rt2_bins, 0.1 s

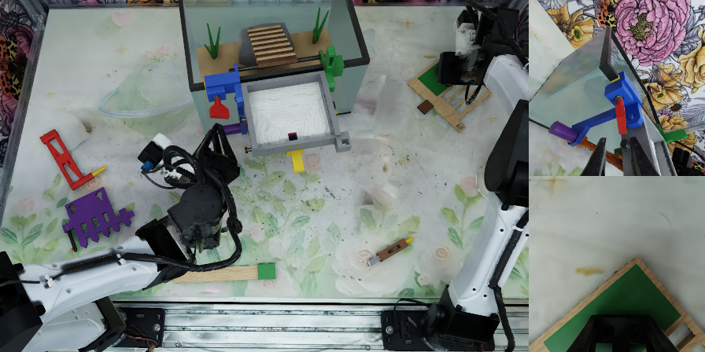R 560 -401 20, 52 -1 -85, -2 -100 0, 42. L 314 101 191, 99 -5 -10, 6 -52 85, 23. Camera -1 3 844, 34 2 -94, 1 -100 -2

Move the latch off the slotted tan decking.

0 130 129 129 128 126 128 255 128 128 128 128 128 128 191
